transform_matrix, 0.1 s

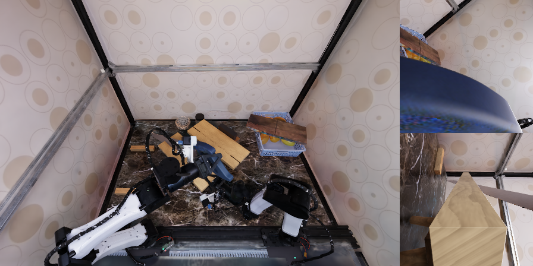R 236 47 139, 63 78 1, -1 -1 100, 19. L 191 17 391, 53 -85 -1, -50 -31 81, 28. Camera -121 74 891, 65 0 -76, -1 -100 -1
right matrix: -0.778 -0.010 0.628 0.236 0.628 -0.008 0.778 0.047 -0.003 1.000 0.013 0.139; gripper: 0.019
left matrix: 0.689 -0.498 0.526 0.191 0.422 -0.314 -0.850 0.017 0.589 0.808 -0.007 0.391; gripper: 0.028

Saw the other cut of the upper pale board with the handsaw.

right matrix: -0.780 0.002 0.626 0.236 0.626 0.017 0.779 0.047 -0.009 1.000 -0.015 0.135; gripper: 0.000
left matrix: 0.711 -0.494 0.501 0.211 0.395 -0.309 -0.865 0.033 0.582 0.813 -0.025 0.368; gripper: 0.000
